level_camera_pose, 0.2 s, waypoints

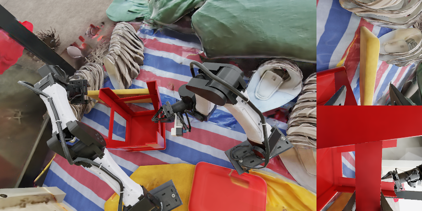R -182 695 247, -93 9 -35, -9 -100 -1, 25. L -491 620 379, -4 92 40, 1 -40 92, 61. Camera 883, -22 89 40, 97 24 0
R455674312407509465491400499025 L377655345496592540501460592061

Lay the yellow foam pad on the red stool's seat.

R455674312407509465491400499000 L378657346495592538505462592063
